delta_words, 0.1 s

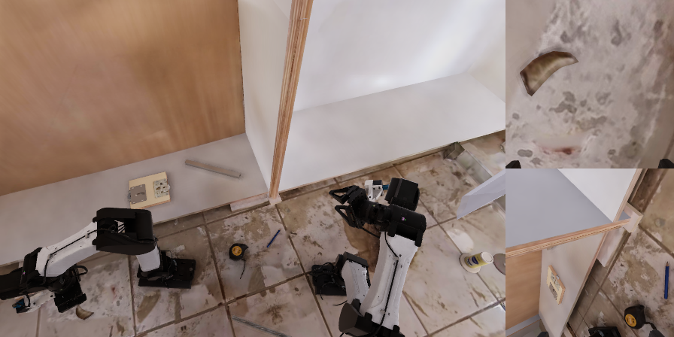R 260 700 340, -54 61 59, 41 79 -45, 60. L -546 881 118, -18 98 -5, -54 -6 84, 83. Camera 992, 1 84 54, 100 -1 0

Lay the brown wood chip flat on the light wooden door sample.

R right 0 tipaway 0 close 1 L right 4 down 12 near 20 tipaway 3 ccw 13 tipright 4 open 3
